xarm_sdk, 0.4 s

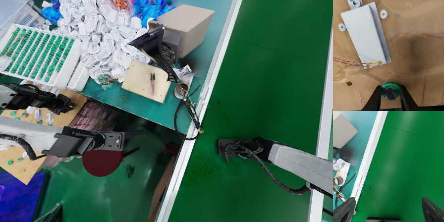R 276 -350 306, 44 3 -90, 0 -100 -3, 94. L 173 621 -126, 7 11 -99, 87 -50 1, 27. Camera 74 4 442, 17 3 -99, 5 -100 -2
right.set_servo_cartesian([276.1, -349.9, 305.8, -178.1, -26.2, -1.1])
right.set_gripper_position(850)
left.set_servo_cartesian([173.4, 621.1, -126.2, 179.6, -7.4, 60.2])
left.set_gripper_position(247)

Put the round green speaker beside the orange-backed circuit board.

right.set_servo_cartesian([275.9, -349.7, 306.0, -178.1, -26.2, -1.0])
left.set_servo_cartesian([171.6, 618.1, -127.8, 179.5, -7.2, 60.2])
left.set_gripper_position(379)
